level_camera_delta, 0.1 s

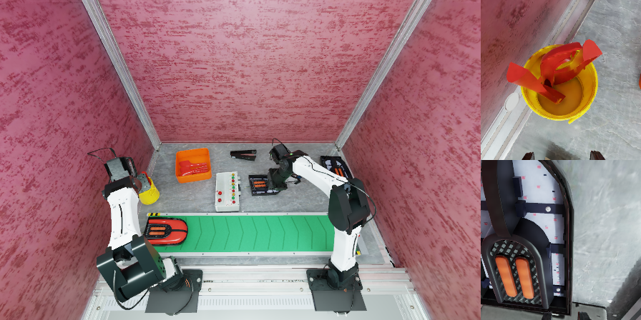R 150 788 487, -27 96 8, 13 12 -98, 16. L -416 688 428, -31 79 53, 86 0 50, 36. Camera 892, 1 77 64, 100 -1 0

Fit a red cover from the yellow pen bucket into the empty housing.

R500502500499500501501 L500500500500500500499
